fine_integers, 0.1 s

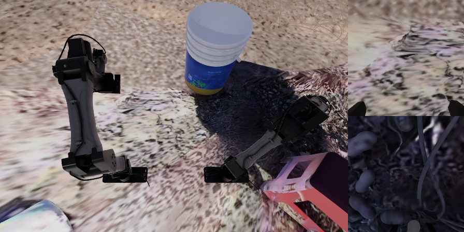R 226 -554 -7, 1 0 -100, -95 30 -1, 29. L 272 270 283, 45 -1 -89, 1 -100 1, 92. Camera -162 15 859, 47 -1 -88, 0 -100 1
22590,-55397,-718,-18606,25271,-125,2894,27207,26952,28349,30426,162,7313,9200

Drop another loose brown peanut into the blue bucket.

22666,-55201,-1346,-18807,25084,122,2836,27201,26946,28360,30422,162,7317,9200
